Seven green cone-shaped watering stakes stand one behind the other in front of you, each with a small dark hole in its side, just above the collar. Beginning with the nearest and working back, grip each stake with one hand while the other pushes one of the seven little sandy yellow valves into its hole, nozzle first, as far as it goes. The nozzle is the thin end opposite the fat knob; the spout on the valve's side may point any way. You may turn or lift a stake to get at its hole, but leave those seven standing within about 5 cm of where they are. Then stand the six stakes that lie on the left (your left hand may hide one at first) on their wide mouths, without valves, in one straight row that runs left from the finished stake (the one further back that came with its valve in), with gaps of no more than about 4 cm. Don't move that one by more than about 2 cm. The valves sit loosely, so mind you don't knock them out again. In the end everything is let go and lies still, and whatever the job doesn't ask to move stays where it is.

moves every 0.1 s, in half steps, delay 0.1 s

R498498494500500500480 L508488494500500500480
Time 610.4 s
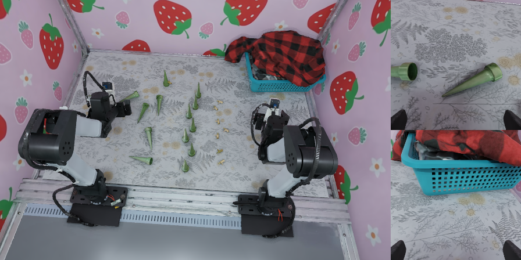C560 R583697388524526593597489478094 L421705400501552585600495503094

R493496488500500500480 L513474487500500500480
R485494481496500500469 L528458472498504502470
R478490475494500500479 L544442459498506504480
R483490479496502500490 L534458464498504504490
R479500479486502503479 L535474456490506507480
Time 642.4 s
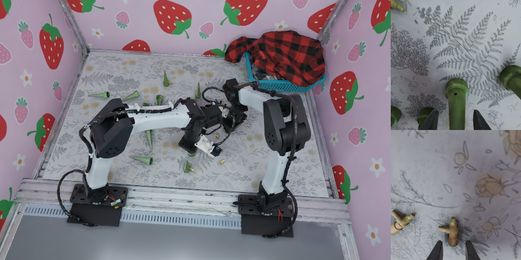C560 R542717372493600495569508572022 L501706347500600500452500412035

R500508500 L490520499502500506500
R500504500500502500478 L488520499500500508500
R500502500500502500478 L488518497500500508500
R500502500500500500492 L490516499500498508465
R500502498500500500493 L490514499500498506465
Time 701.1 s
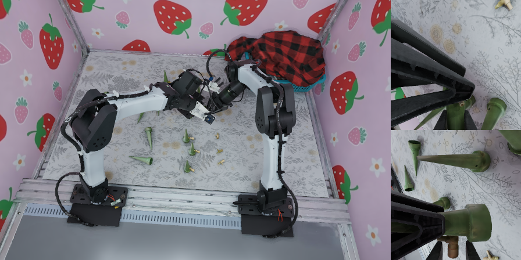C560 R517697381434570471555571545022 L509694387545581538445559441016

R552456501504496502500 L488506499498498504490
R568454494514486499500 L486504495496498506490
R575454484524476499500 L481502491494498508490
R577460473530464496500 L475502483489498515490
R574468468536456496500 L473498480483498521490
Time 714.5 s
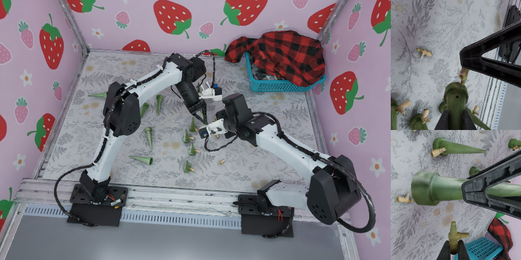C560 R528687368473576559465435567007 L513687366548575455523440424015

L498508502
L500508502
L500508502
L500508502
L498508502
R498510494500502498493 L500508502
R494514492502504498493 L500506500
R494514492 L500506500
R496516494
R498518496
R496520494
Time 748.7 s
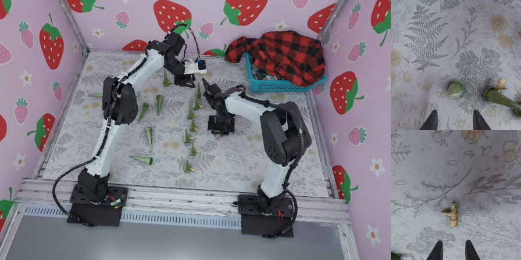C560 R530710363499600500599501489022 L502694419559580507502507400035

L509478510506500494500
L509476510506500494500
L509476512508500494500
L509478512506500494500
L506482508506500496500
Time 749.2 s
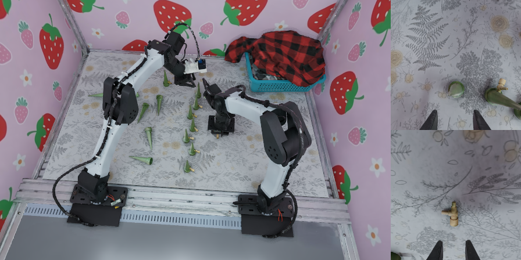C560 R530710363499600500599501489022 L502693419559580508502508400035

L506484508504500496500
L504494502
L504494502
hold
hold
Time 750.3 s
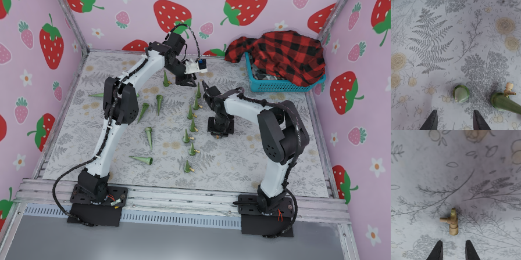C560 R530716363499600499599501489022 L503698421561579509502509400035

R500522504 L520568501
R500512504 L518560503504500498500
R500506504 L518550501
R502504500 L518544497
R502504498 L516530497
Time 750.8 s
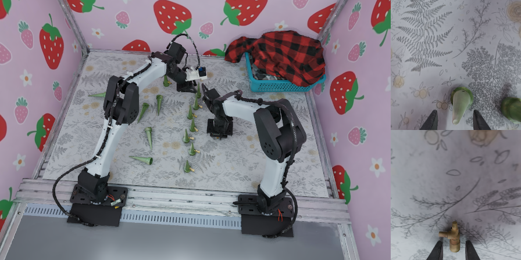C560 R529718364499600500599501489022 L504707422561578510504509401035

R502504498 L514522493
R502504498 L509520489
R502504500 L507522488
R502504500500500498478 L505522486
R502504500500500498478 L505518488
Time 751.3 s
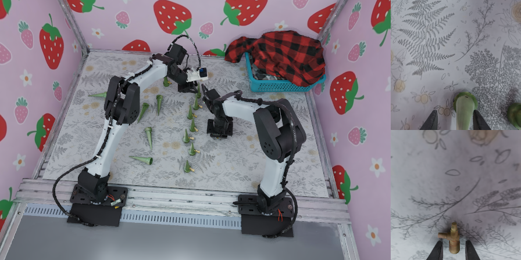C560 R529718364499600500599501489014 L506708422562578511504511401035

R502502500500500498493 L504510494498500502466
R502502500500500498493 L500506500500498502466
R502502500500500498493 L496492502500498502485
L496478502500498502485
R502490500 L496448498502502502485
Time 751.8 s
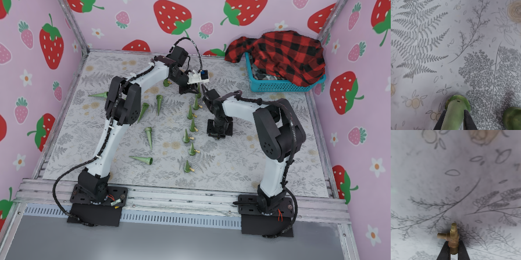C560 R530718364499600500599501489007 L507710421562578509503510401016

R502480500 L498418492502504500490
R502478500 L498420494
R506450500500498504493 L498400474506514496490
R508424502501494510493 L497378454508524492490
R514392501499488522493 L500360438513534485490
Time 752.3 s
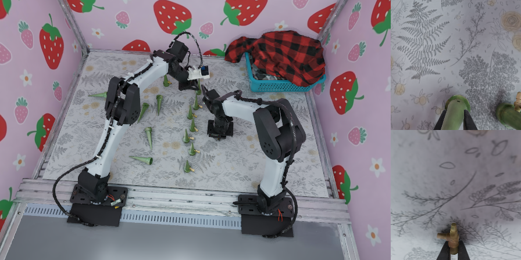C560 R530717362500600497599499490007 L506704420561579507501509400016

R510404503501488522493 L505362450515528483490
R516396497498484530493 L507356444519532479490
R515400487494480534493 L506386436517534479490
R515388483492476539493 L504414428515536481490
R509400485498478534493 L502434438513532483490
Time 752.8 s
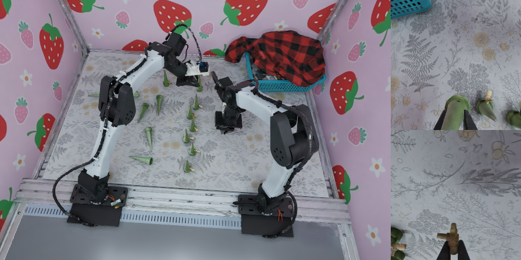C560 R534702363487599495599512496007 L507689412567574501486515402016

R491404485498478534493 L506438440517534479490
R481410483496478534493 L508438439521536475490
R467422492494476540493 L508442433522540473490
R462438498495476544493 L512442435524542471490
R454464497491472547493 L512446437526544468490
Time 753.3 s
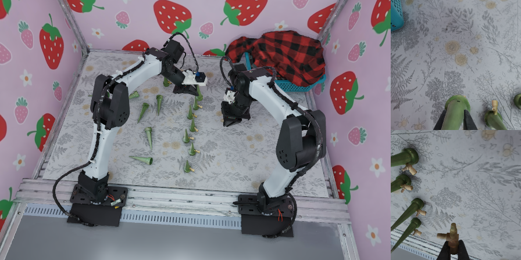C560 R533687364468594491594532508007 L507690400572569489468519407016

R446478499489470549493 L510452437526544468490
R444482505491470553493 L510456437524544469490
R444478509493472554493 L510454439524544469490
R458474506499480544493 L509448455520534473490
R462472506499482542493 L505448458519530475490
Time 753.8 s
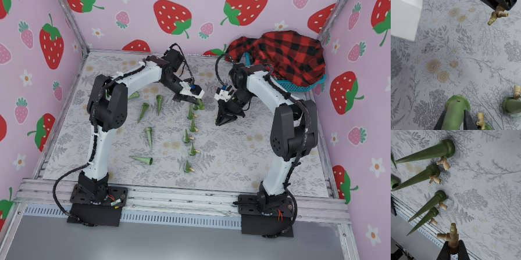C560 R525690365450583476582554519007 L508693391575562477450531419016

R464470508498484540493 L503450458517528477490
R467474510496484540493 L501454456513526479490
R471476510498488534493 L503454458511522481490
R474474508498492528493 L502454460507516484490
R475470512499494524493 L500454462505512486490
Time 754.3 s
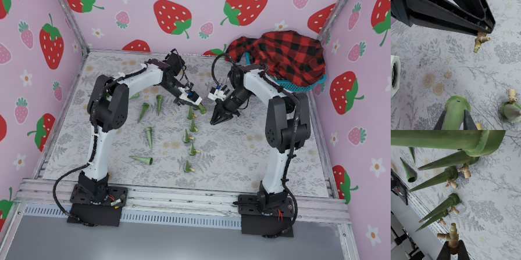C560 R521691366441575470572566524007 L509693387576558472444538427016

R479470511499496520493 L500450468505510486490
R481472511499498516493 L503446478507508486490
R483474509499500514493 L501446482505506488490
R487472509499502514493 L501448486505506488490
R488472505499502512493 L499450484503506490490
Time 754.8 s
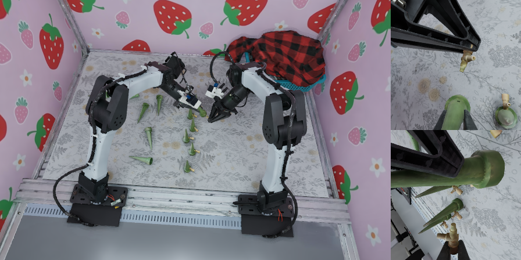C560 R519691369438572469568569526007 L509694384576558471442540429016

R490472503499502512493 L499450486503506490490
R490472501499502512493 L501450484503504490490
R490474501499502512493 L499454486502504492490
R490474501499502512493 L499468488500502494490
R492476500499500510493 L500490492
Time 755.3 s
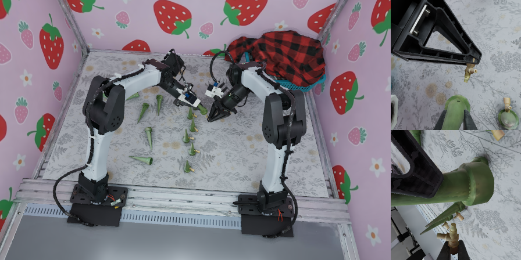C560 R518690369437571469566570525007 L509687383579554471443545431016

R496482500498500506493 L500506498
R498490498 L500510500
L500508500
L500508502
L500508502
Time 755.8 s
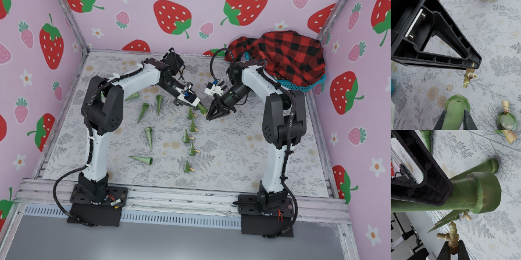C560 R517687369434569469564573525007 L509686382579554470443545431016

L500508502
L500508502
L500508502
L500508502
L500508502
L500508502
R504504506496492496493 L500508502
R507504510490484495493 L500506502
R505504512492484494493 L500506502
R506504504494488494493 L500506502
R506500496496494494493
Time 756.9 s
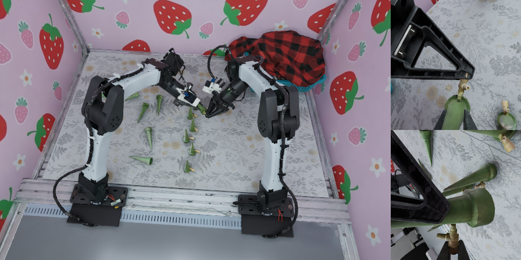C560 R517688372436567463563574526007 L509687382578554470443544431016

R504498500498496496493
R500502504
R500504506
R498504506
R498502504
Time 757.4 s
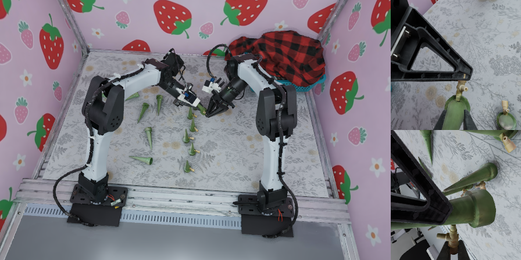C560 R516688373436567462563574525007 L509687382578554470443544431016

hold
hold
hold
hold
R500504502
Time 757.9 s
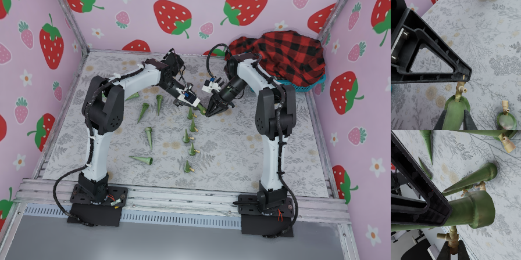C560 R517688373437567461563574525007 L509687382579554470443544431016

R502504502
hold
hold
hold
hold
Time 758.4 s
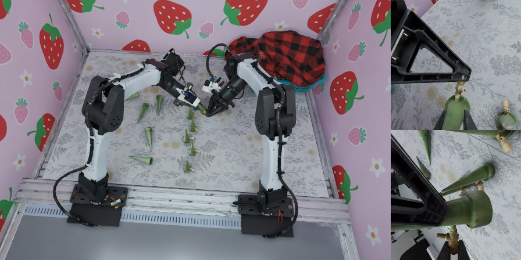C560 R517688373438568461564573525007 L509687382579554470443544431016

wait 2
R498502498502498500493
R496502498504496502493
R496504498504496502493
R496504498500500500493
R496502498496504498493
R496500498
R498500500
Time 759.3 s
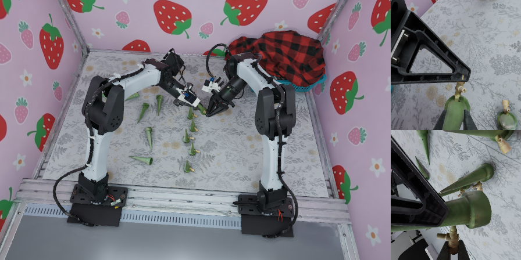C560 R517688374438568461564572526007 L509687383578554470443544431016

R498500502502498502493
R498498502506492504493
R496500502508492506493
R494500500508492506493
R494500500502498504493
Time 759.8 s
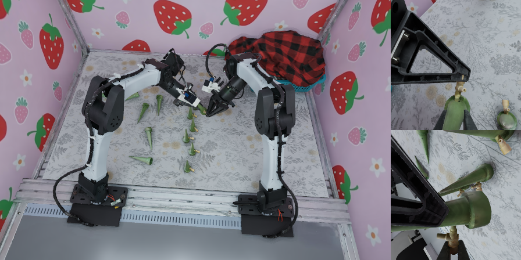C560 R517688374439569461563572528007 L509687383578554470443544431016

R494500500498502500493
R494500500
R494500500
R494500500
R494500500
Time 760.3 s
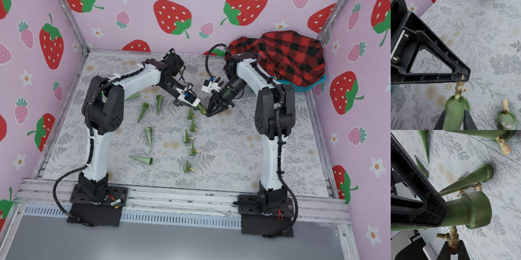C560 R517689374439569461563572528007 L509687383578554470443544431016

R494500500
R496498502
hold
hold
hold
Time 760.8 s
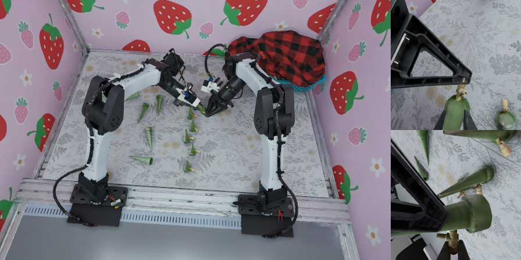C560 R516689374439569461563572528007 L509688383578555470443544431016

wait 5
R498498502
R494500506
R493502510
R490506509
R492506506
R490506509
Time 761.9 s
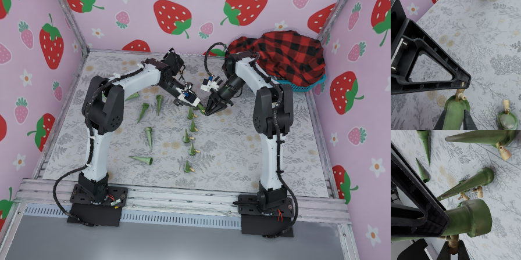C560 R516688375439568460563573527007 L509687383579554470443544431016

R492506508
R492508508
R494506504
R498506500
R496506500
R496506500
R496506500
R496506500
R496506500
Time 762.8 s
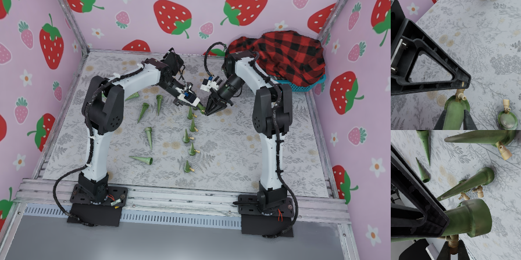C560 R516688375438568460563573526007 L509687383578554470443544431016

R498506500
hold
L502496498
L502494498
L502494496
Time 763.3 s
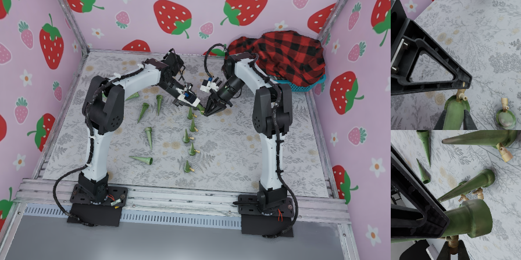C560 R515690375438567460563574526007 L509688383578555470443543430016

L502494496
L502494498
L502494498
L502494498
L502494498
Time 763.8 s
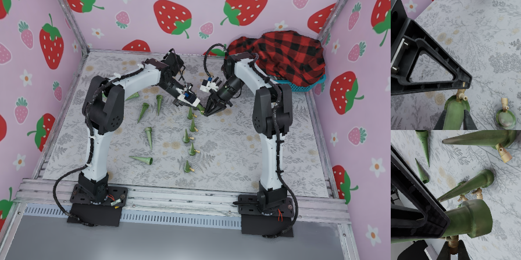C560 R515690375438568461563573527007 L509688383578555470443543430016

L502494498
L502494498
L502494498
R500498500500500500514 L502496498
R502498498 L502496498
R502498498500500500513 L500496498
R504496496 L496502504
R512486499 L494502504
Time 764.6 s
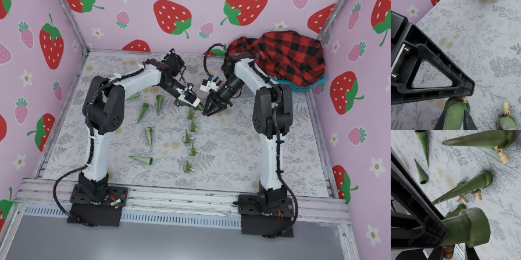C560 R515690375439569461563572528022 L510687382579553469443544431016

R522478501500500502500 L494502504
R540466502508502502500 L494502504
R556454501514502503500 L494502504
R576452491514508495500 L493504516
R587462479507512486500 L490506527502496504490
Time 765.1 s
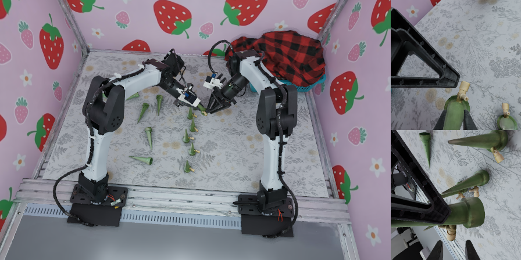C560 R521684377436570468562571533022 L510687382579553469443544431016

R590478469505518478500 L493506553498488508490
R588486469508520473500 L498506572497480512490
R587492473514524471500 L504512596489468519490
R585492481520526473500 L506526602482458527490
R562500492515522479500 L503534578482466527490
